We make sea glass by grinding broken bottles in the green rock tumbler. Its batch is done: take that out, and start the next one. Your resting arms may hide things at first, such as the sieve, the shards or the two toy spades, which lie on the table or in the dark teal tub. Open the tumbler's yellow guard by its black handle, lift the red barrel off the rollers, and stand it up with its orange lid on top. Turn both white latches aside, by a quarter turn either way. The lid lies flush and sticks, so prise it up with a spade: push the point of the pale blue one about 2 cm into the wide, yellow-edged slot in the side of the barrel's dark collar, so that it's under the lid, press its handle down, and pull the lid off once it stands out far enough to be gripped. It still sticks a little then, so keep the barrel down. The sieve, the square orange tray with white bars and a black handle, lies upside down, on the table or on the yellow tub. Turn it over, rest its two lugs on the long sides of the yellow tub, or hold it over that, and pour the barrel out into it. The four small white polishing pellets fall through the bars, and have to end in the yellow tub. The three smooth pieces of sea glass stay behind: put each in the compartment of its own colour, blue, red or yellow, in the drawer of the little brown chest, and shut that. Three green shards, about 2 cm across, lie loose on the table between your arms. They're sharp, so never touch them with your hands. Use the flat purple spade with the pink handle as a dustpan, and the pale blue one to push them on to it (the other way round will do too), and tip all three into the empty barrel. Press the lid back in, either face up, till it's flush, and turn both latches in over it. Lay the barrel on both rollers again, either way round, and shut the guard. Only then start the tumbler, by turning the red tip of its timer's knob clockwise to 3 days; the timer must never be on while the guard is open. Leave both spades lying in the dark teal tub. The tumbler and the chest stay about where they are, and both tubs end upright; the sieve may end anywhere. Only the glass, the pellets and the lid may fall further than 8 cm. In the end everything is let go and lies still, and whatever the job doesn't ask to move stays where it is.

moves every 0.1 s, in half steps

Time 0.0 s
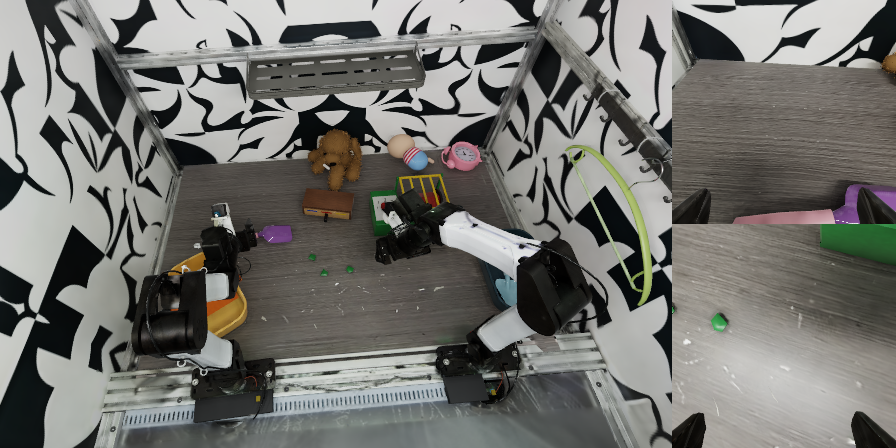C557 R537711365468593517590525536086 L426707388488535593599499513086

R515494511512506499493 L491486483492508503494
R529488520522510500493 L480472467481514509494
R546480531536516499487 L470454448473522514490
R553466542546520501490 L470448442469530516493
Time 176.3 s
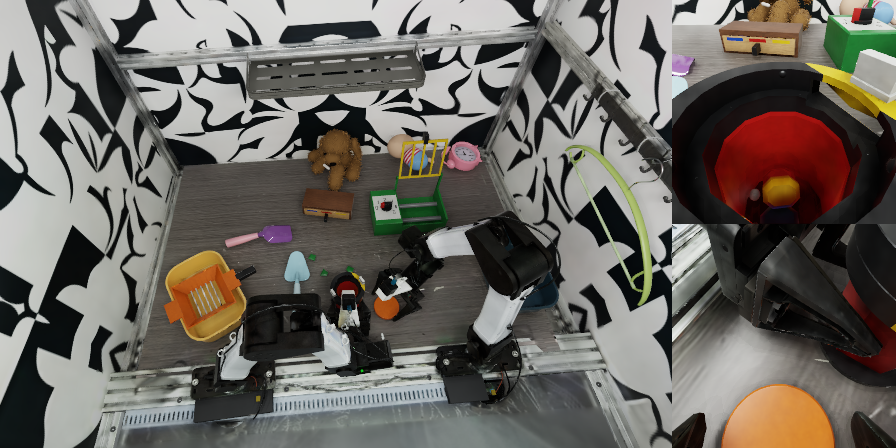C557 R531729334438565456443501582085 L507728339497526596600501503062

R498496502
R507478509
R515462513
R523444518
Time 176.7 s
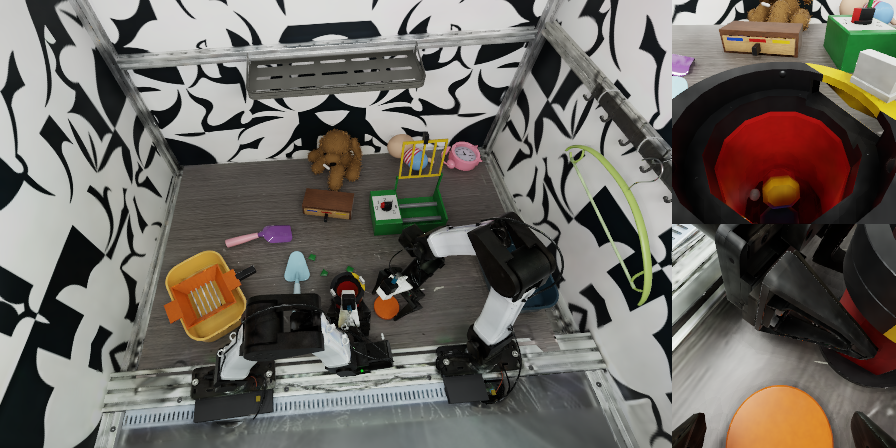C557 R531727335438565456443501582085 L507728339497526596600501503062

R529438520
R525456512
R518476499
R513490493
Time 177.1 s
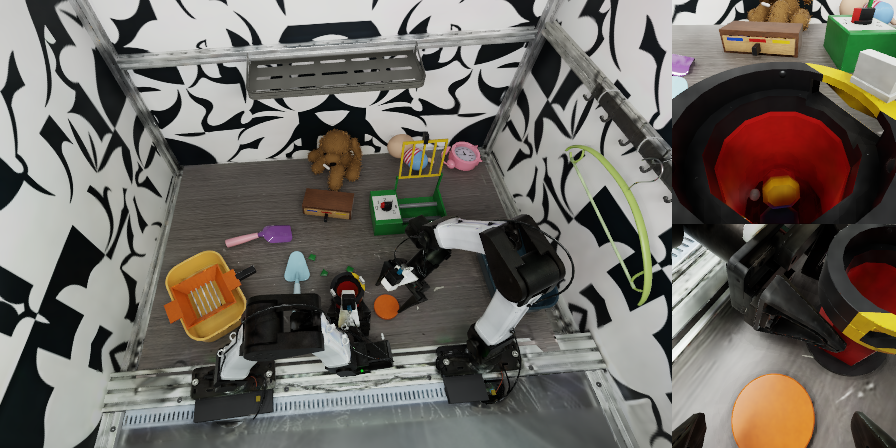C557 R533721337437564456443500582085 L507728339497526596600501503062

R510494497
R508494501
R508496503
R506496504
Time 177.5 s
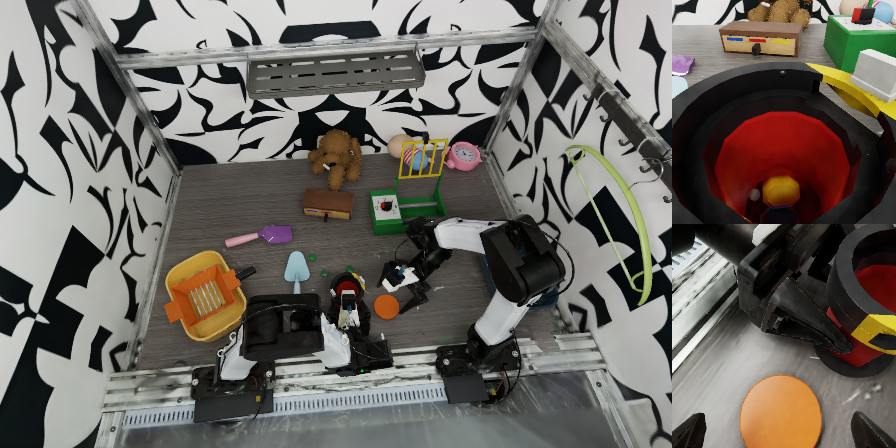C557 R534720336438564455442501582085 L507728339497526596600501503062

R504498506
R504498504
R504500502
hold
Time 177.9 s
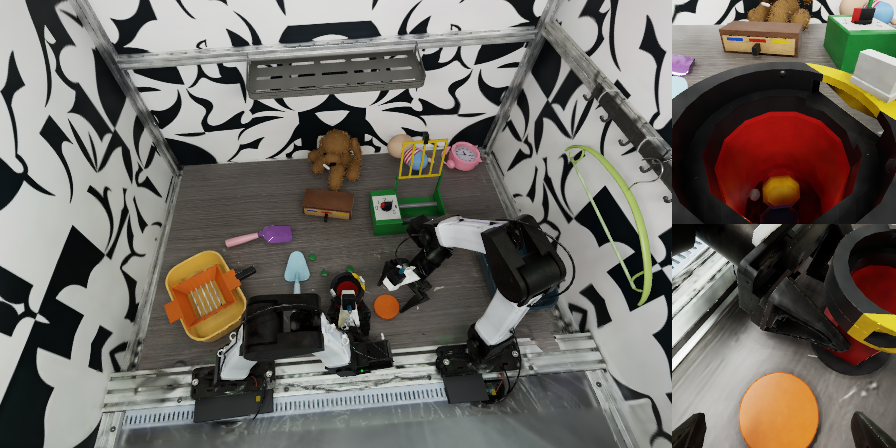C557 R534720337438564456442500581085 L507728339497526596600501503062

hold
hold
hold
L500472500
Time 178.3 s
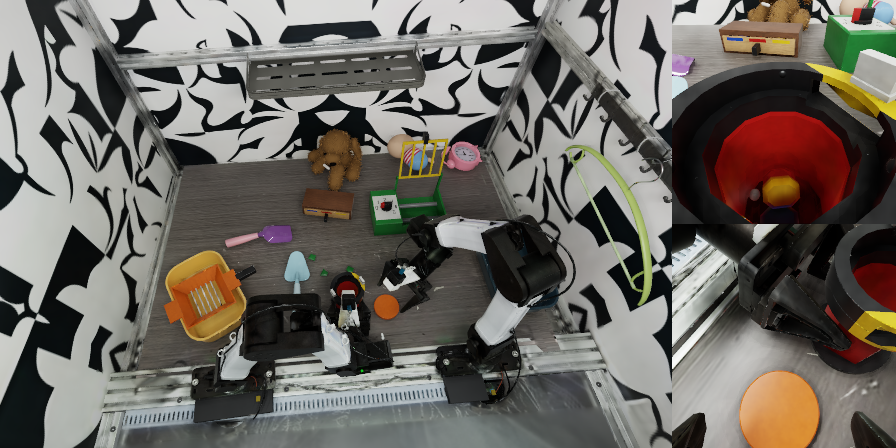C557 R534720337438565456442500581085 L507728339497526596600501503062

L498444500498498498490
L478408502491490491490
L464376505487480481490
L447368508484470473490
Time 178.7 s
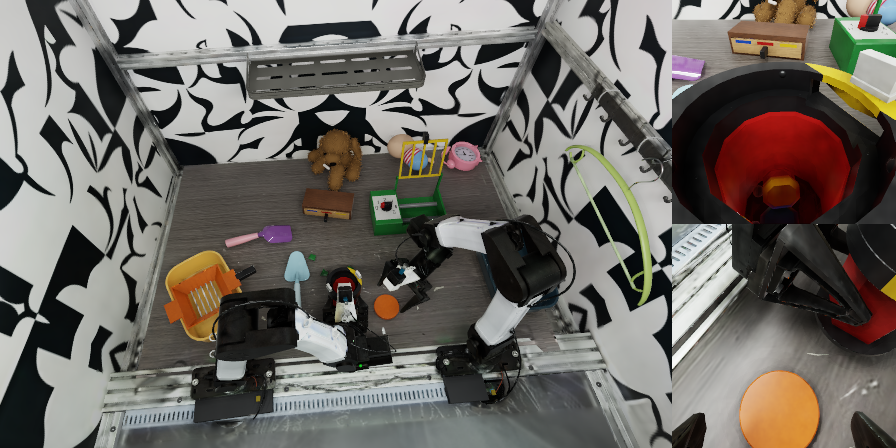C557 R534720337438565456442500581085 L504717338495535594600498506062

L427380509482464473490
L409414508480462477490
L403438505478460476490
L408452503478460472490
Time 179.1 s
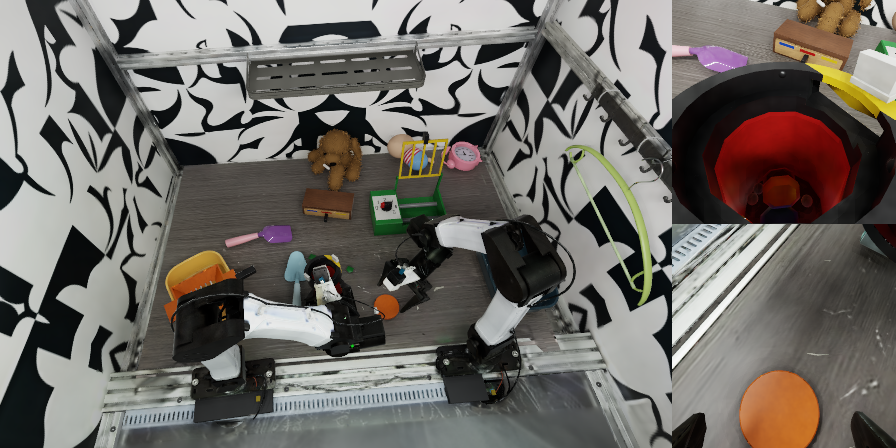C557 R534720337438565456442500581085 L492706339483548586596488526062

L417456504480460467490
L423462505483460463490
L425468505485462463490
L425476505487462463490
